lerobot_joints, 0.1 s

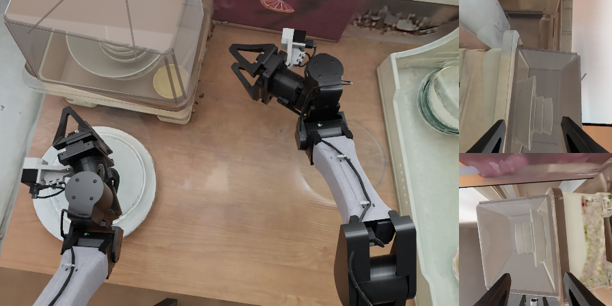R joints 16 134 99 25 -47 85, 565 64 178, 44 89 -11, -9 -8 -99, 60. L joints 4 83 29 49 -26 -95, 397 339 182, 86 50 -10, 7 7 99, 61. Camera 193 26 896, 25 4 -97, 14 -99 0
{"right_j1.pos": 16.2, "right_j2.pos": 133.8, "right_j3.pos": 99.2, "right_j4.pos": 24.9, "right_j5.pos": -47.3, "right_j6.pos": 84.5, "right_grip.pos": 66, "left_j1.pos": 4.5, "left_j2.pos": 83.4, "left_j3.pos": 28.6, "left_j4.pos": 48.8, "left_j5.pos": -25.8, "left_j6.pos": -95.2, "left_grip.pos": 66}

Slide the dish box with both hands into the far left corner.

{"right_j1.pos": 15.8, "right_j2.pos": 132.0, "right_j3.pos": 98.9, "right_j4.pos": 26.3, "right_j5.pos": -49.7, "right_j6.pos": 84.2, "right_grip.pos": 67, "left_j1.pos": 4.7, "left_j2.pos": 83.2, "left_j3.pos": 28.6, "left_j4.pos": 49.9, "left_j5.pos": -25.5, "left_j6.pos": -95.4, "left_grip.pos": 67}
